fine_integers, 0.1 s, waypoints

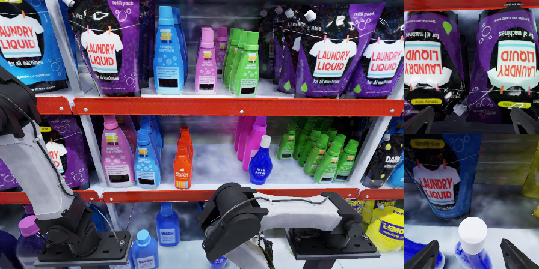R 128 -143 -169, 94 6 -32, 6 -100 -2, 78. L 110 588 225, 83 -1 -56, 2 100 0, 92. Camera -326 40 519, 87 -3 -49, -3 -100 1
12758,-14260,-16916,-25176,-546,-17965,7821,11026,58765,22509,217,21641,-65,9200

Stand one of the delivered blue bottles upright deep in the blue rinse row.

14021,-13970,-18441,-24339,6,-19080,7842,11037,58753,22535,218,21635,-64,9200
